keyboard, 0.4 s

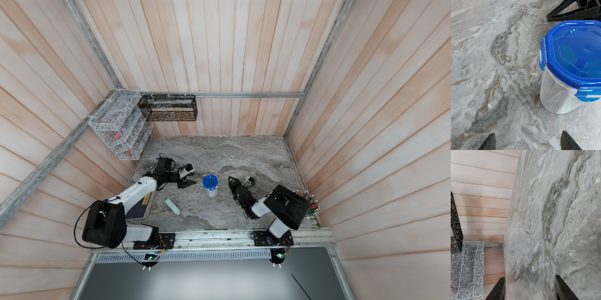R 37 804 422, -37 29 88, 25 95 -21, 42. L -183 754 408, 76 58 28, 31 4 -95, 55. Camera 882, 0 77 64, 100 0 0

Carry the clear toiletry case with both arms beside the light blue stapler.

R> a14 f4 s8 k1 q1 j5 x1 L> d4 s12 k1 e5 j1 x1
